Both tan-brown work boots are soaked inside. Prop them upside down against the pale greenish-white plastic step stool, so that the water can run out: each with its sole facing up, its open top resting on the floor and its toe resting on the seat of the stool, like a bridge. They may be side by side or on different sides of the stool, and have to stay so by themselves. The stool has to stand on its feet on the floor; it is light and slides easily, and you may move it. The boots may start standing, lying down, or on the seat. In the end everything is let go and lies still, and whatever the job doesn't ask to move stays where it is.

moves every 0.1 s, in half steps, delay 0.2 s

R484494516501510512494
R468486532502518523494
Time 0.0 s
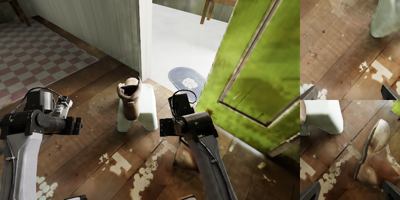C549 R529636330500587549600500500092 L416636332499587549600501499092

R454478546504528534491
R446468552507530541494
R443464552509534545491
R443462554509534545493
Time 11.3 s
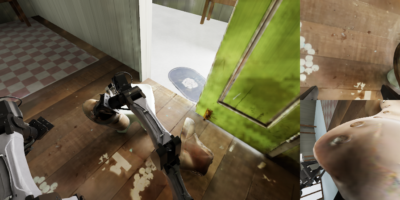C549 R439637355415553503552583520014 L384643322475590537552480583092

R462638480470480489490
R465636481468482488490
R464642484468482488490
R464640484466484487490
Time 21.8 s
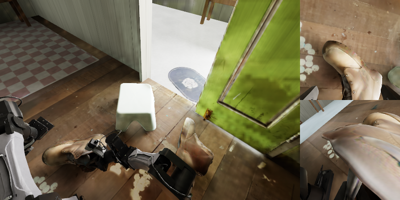C549 R427679305407533484497537593013 L383643322475590537551480583092

R524602476540518491490
R520588491526518489490
R520588494524516488490
R519590496522516490490
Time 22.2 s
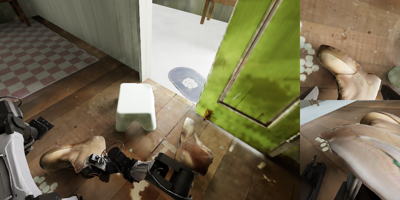C549 R429686298405531492497515599013 L383643322475590537551480583092

R519586499519518489490
R520584501516518489490
R521580505514520488490
R522580507512520486490
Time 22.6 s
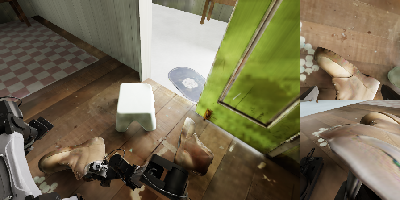C549 R429691295404529495496503600013 L383643322475590537551480583092

R521576510510520486490
R524574510510520486490
R524574510511520488490
R526574509512520486490
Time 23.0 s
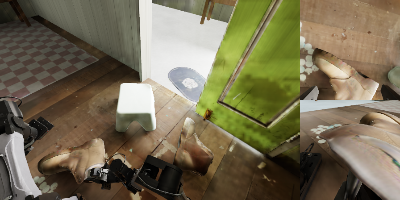C549 R429694293404527498496495600013 L383643322475590537551480583092

R526572509512520486490
R524564513507520485490
R525560514502520486490
R523556516500520486490
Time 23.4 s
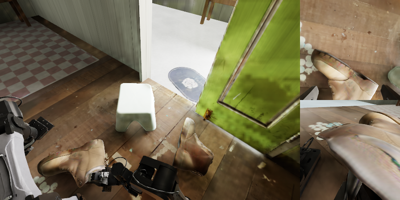C549 R430697292403525500497487599013 L383643322475590537551480583092

R523554516499520484490
R523554516497518485490
R523554516497518485490
R522552514496518483490
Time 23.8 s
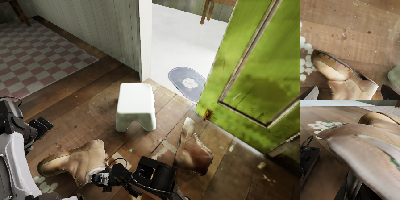C549 R430697292403524501497485599013 L383643322475590537551480583092

R519548513494516485490
R518544512493514483490
R518542512491510484490
R514536510493508486490
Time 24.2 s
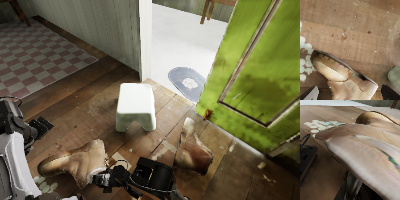C549 R430699293403524505501483599013 L383643322475590537551480583092

R512532506493506486490
R508526504492504489490
R507524503493502490490
R507520503494502492490
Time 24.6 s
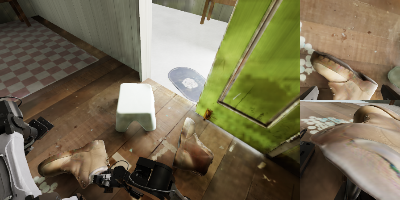C549 R431701293404526507503483599013 L383643322475590537551480583092

R506518501494502492490
R504516499494500492490
R504512499495500493490
R502510499
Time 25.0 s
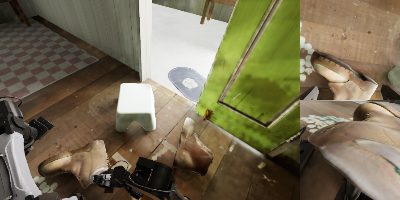C549 R432702293404528507503484599013 L383643322475590537551480583092

R502508499
R502508499
R502506499
R502506499
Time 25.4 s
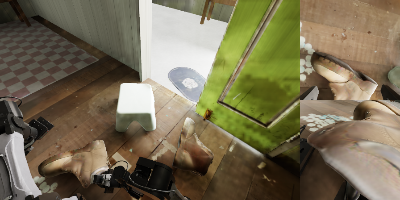C549 R432702293404529507503485599013 L383643322475590537551480583092

R500504500
R500504500
hold
hold
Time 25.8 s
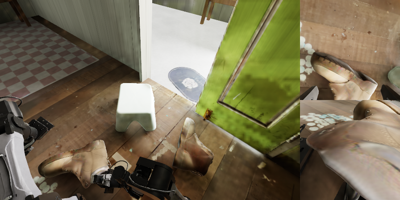C549 R432703293405529508503485599013 L383643322475590537551480583092

hold
R495504493498498504515
R489504488497496509515
R489500488498496511513
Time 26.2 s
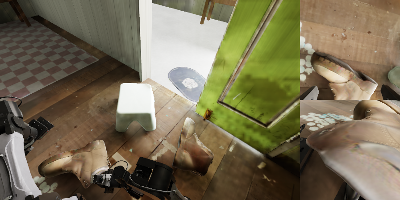C549 R432703293405530507503485599014 L383643322475590537551480583092

R482464495506496520500
R493438500511498526500
R510434500514498527500
R532426500514498527512
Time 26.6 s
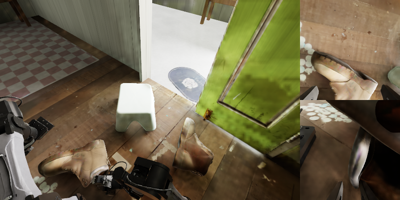C549 R434710292407538505502493600027 L383643322475590537551480583092

R539408500516496530512
R548394506517496532506
R550382509518496533500
R527384508522494536500
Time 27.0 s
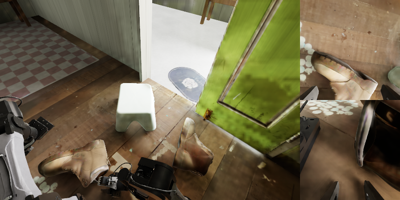C549 R443711290409542505504496600038 L383643322475590537551480583092

R524392524516502530510
R530404540510508522510
R537410550506514520505
R540418557501518516509
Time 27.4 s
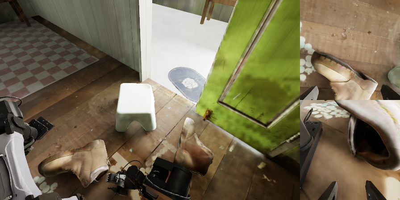C549 R452705292409541508508498600045 L383643322475590537551480583092

R540434557495520511509
R528444547498516511505
R527444549497518509510 L499514496497488495500
R528444558496520508510 L499530491493474490500
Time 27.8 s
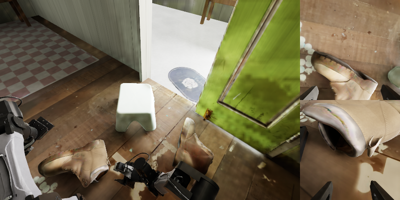C549 R461700301412545518523505597056 L383643322475590537551480583092

R517434556502516510505 L498532490493474490500
R514424566504518512510 L496540488492468489500
R518424571502520510510 L495542486491462487500
R509424565508516511505 L495536489492468489500
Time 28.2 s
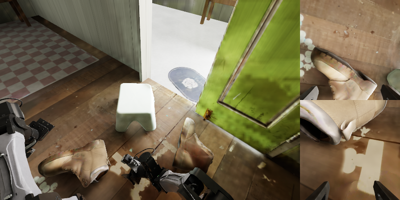C549 R470701307420555523537515592068 L383646321476591533543480588092

R514422569507518510510 L496538491490464490500
R521424573505522507510 L495546489489462488500
R515424570511518509505 L498540490488468489500
R520422574510520508508 L498544490488466489500
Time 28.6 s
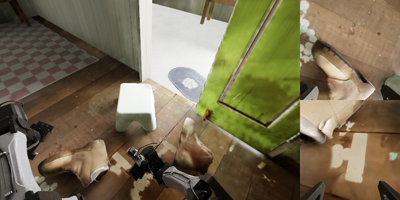C549 R477700313427562527549522584082 L383651319477593527527480594092

R528426578508524504507 L499546488489462488500
R519426577513520505500 L502540489489468491500
R525422582514522502500 L500542490488466489500
R534426581512524499500 L500544490488462489500
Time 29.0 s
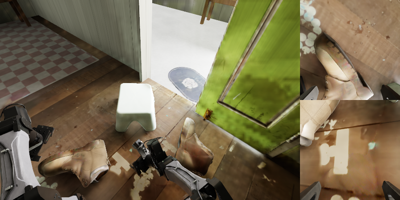C549 R485698319434570529562528573091 L383657317479596519510483598092

R526428579516520501500 L502540489488468489500
R533428582513522498500 L502544486488466489500
R540434582509524496500 L501546484488464489500
R533438579512520496500 L501540484487468492500
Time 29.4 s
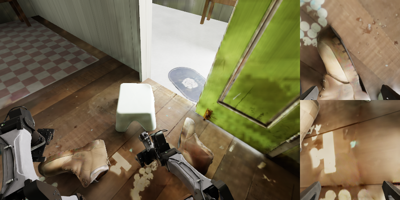C549 R492694325442576531572530562091 L384662316482598513493486599092

R540444582509522496500 L500544486486466490500
R549450581504524492500 L500546486488462489500
R540450579510520493500 L500542486487468492500
R545448583510522493500 L501550477488466489500
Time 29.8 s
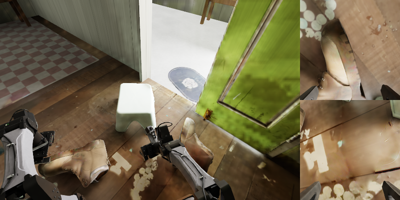C549 R500690330451582530582531549091 L385667315487599506478491597092

R552450581506524491500 L501558473488462489500
R544454581509522492500 L501552473489466491500
R551452584509522489500 L500534483491478494500
R558456579505524487500 L498516497496488498500
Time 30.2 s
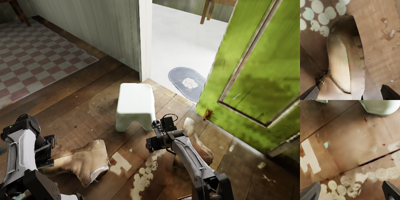C549 R509687336461588527589530534091 L385674312491600500463497593092

R552458578508520490500 L498510497496492498500
R559460581506522488500 L499510496496494498500
R565462579504524488500 L501510494496496498500
R558466577506520488500 L501510494495496496500
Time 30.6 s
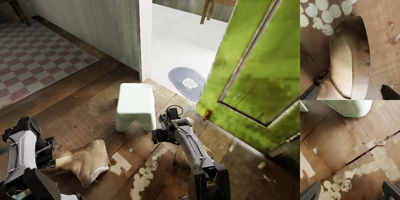C549 R518684341470593523595526519091 L385676311492600499457498590092

R565468579507522485500 L501510494495496496500
R571470575503524483500 L501506494
R564472575507520485500 L502502496
R573476576504522485500 L502500496
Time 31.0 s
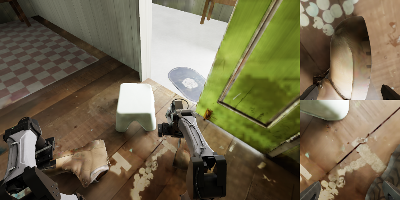C549 R527681346478596516598521504091 L385677311493600497456499590092

R577480573501524484500 L502500496
R570484573504522485500 L502500496
R578490570503522483500 L502500496
R580494566500522483500 L502500496
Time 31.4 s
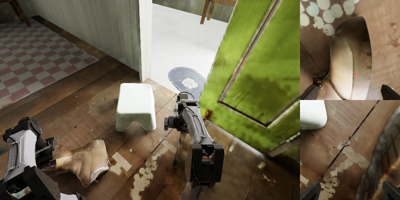C549 R537679352486599510598515489091 L385677311493600497455499589092

R581496571502522482500 L502500496
R575504565504518485500 L502500496
R563508556507512485500 L502500496
R553510556511508488500
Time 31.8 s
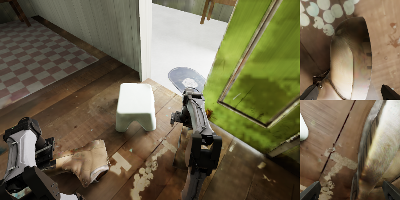C549 R548679357493600502597507476091 L385677311493600497455500589092

R548508555512506489500
R543506558515504490500
R538504559518502490500
R536504555518502490500
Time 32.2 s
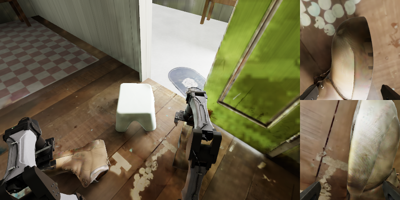C549 R554681358496600496595503469091 L385677311493600496455500589092

R535504554518502490500
R536506555518502490500
R537506557518502490500
R530504554518500490500
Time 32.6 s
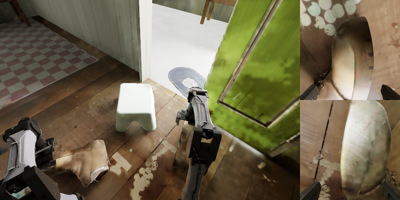C549 R557682359497600494594501467091 L385677310493600496455500589092

R525502553519500492500
R520500550519498492500
R520500550521498492500
R521500551521498492500
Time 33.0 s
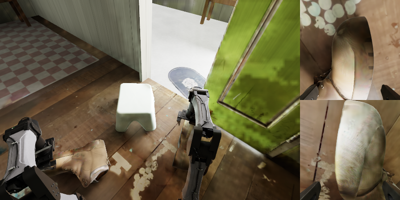C549 R558683360498600493594500466091 L385677310493600496455500589092

R521502551521498492500
R518502551521498492500
R516502547520496494500
R512500542518496495500
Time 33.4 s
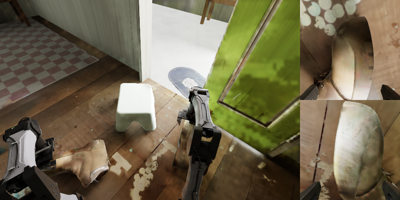C549 R559683360499600493594499465091 L385677310493600496455500589092

R510500535515496497500
R506500525510498498500
R501500516507498500500
R500500507
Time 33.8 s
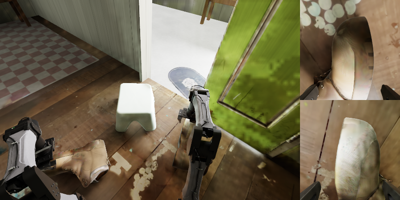C549 R561683364501600499594499465091 L385677310493600496455500589092

hold
hold
R498500497
R498500497
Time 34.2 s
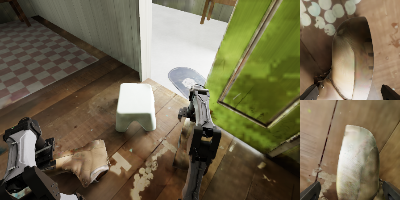C549 R561683366501600502594500466091 L385677310493600496455500589092

R498500497
R498500497
R498500497
R498500497
R498500497
R498500497
R498500497
R498500497
R509500489497502492500 L489516495497500507500
R523498481499504484500 L479532490495498513500
R522512482497504485500 L475548493496498515500
R521516488501504487500 L471552501503498515500
R517514500508506490500 L475556506508498509500
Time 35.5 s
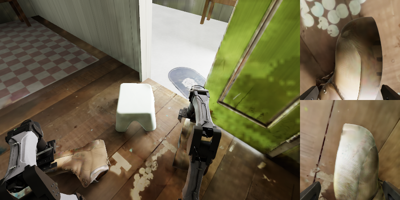C549 R562685365503600499594497466091 L385681308494600493455504589092

R516516506511506492500 L477556506512498504500
R513502508513506494500 L481534508511500505500
R512502511515504497500 L485532513511502502500
R511502512514504500500 L489532515510504500500
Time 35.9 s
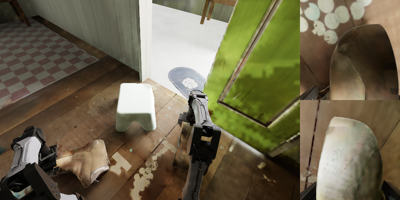C549 R563692363504600496594495466091 L383691307492599493453502588092

R508508509514504502500 L492536513509504499500
R504500509514502502500 L493528515507504500500
R500498510512500504500 L495516513506504498500
R498496511512500504500 L495506513506502501500
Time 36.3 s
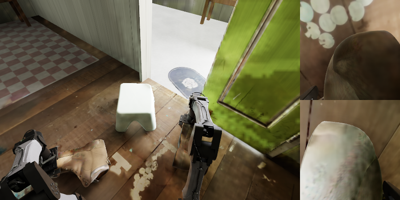C549 R565696363504600497593495464091 L382696306492600495453500588092

R497496509511500502500 L495504513506502501500
R497500507509500503500 L495504513
R497500507509500503500 L495502513
R499502508509498503500 L496502512
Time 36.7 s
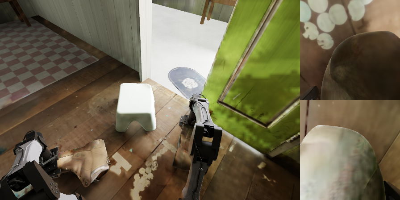C549 R565699363503600498593497463091 L382697306492600496454500589092

R497500507509498503500 L497502509
R496496508508498501500 L499500506
R495492506508498501500
R496490505507500500500
